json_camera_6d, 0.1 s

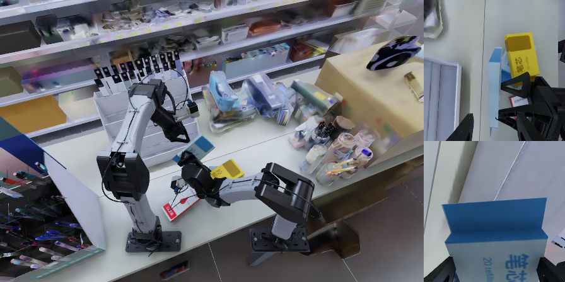R -82 69 877, -31 -54 78, -54 -58 -61, 85. L -100 -18 818, 53 49 69, 38 60 -71, 47. Camera 886, -2 -56 -83
{"right": {"position": [-0.082, 0.069, 0.877], "rotation": [-0.782, 0.614, 0.111, -0.541, -0.578, -0.611], "gripper": 0.085}, "left": {"position": [-0.100, -0.018, 0.818], "rotation": [0.758, -0.638, -0.135, 0.375, 0.596, -0.710], "gripper": 0.047}}

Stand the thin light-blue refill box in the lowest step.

{"right": {"position": [-0.089, 0.061, 0.870], "rotation": [-0.755, 0.635, 0.163, -0.562, -0.500, -0.659], "gripper": 0.044}, "left": {"position": [-0.093, -0.020, 0.816], "rotation": [0.753, -0.638, -0.159, 0.352, 0.596, -0.722], "gripper": 0.047}}
